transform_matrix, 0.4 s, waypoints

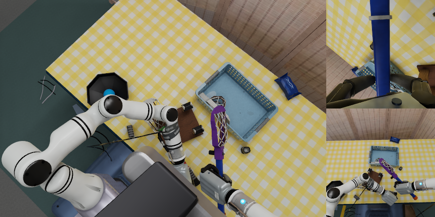R 327 -179 208, 60 -13 -79, -46 75 -47, 21, tips -10 80 127, -9 125 135, -15 89 80, -33 88 75, -52 93 72. L 224 -95 57, 10 -10 -99, -70 -72 0, 14, tips -7 81 127, -5 121 134, 5 90 80, 22 91 75, 41 97 72. Camera 210 -18 1110, 17 16 -97, 67 -74 0
right matrix: -0.656 -0.460 0.599 0.327 -0.647 0.750 -0.133 -0.179 -0.388 -0.475 -0.790 0.208; gripper: 0.021; thumb: -0.010 0.080 0.127; index: -0.009 0.125 0.135; middle: -0.015 0.089 0.080; ring: -0.033 0.088 0.075; little: -0.052 0.093 0.072
left matrix: 0.709 -0.697 0.104 0.224 -0.690 -0.717 -0.102 -0.095 0.145 0.001 -0.989 0.057; gripper: 0.014; thumb: -0.007 0.081 0.127; index: -0.005 0.121 0.134; middle: 0.005 0.090 0.080; ring: 0.022 0.091 0.075; little: 0.041 0.097 0.072

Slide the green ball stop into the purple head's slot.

right matrix: -0.656 -0.460 0.598 0.327 -0.648 0.750 -0.133 -0.179 -0.388 -0.475 -0.790 0.208; gripper: 0.000; index: -0.009 0.124 0.134
left matrix: 0.525 -0.722 0.451 0.257 -0.680 -0.674 -0.288 -0.080 0.512 -0.156 -0.845 0.117; gripper: 0.000; index: -0.005 0.120 0.134
